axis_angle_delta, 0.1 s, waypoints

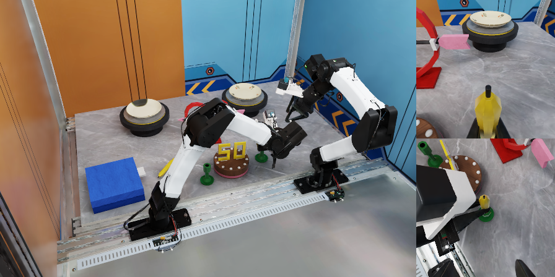R 151 -222 223, 31 49 -81, 84 -54 0, 60. L 188 -153 126, 93 -18 -34, -18 -98 2, 16. Camera -760 404 920, 75 -26 -60, -33 -94 0

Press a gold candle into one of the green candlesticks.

right position: 0.0 0.0 0.0; rotation: 0.05 -0.99 0.11 0.4; gripper: 6.0
left position: -0.4 -0.1 -1.9; rotation: 0.68 0.60 -0.43 4.4; gripper: 0.0
